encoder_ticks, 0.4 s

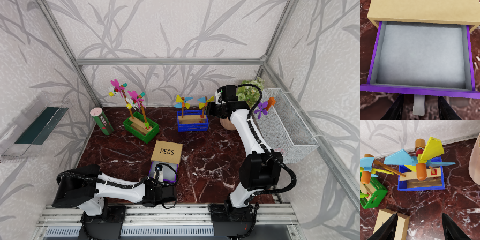R joints 5 95 92 -47 -13 16, 438 -229 272, 62 27 -74, 1 -94 -34, 59. L joints -82 94 43 -29 -38 -73, 139 45 39, 62 -6 -78, -10 -99 -1, 43. Camera -134 -61 878, 65 0 -76, -1 -100 0
2110,3123,3100,1513,1900,2230,59,1115,3116,2535,1723,1615,1217,43

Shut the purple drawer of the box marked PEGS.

2110,3123,3100,1513,1900,2230,60,1226,3203,2621,1735,1616,1226,43
